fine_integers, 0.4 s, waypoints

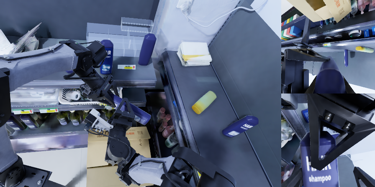R 288 32 172, 99 17 2, 1 -21 98, 86. L 306 62 164, -17 -76 -62, 98 -17 -6, 34. Camera -1 2 698, 58 -4 -82, 21 -96 20
28832,3220,17185,12799,12181,14990,8581,30622,6176,16380,18474,15962,-9506,3389

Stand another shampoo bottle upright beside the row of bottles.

29438,3976,15957,12435,12636,14617,8596,30636,6200,16347,18481,15970,-9493,0
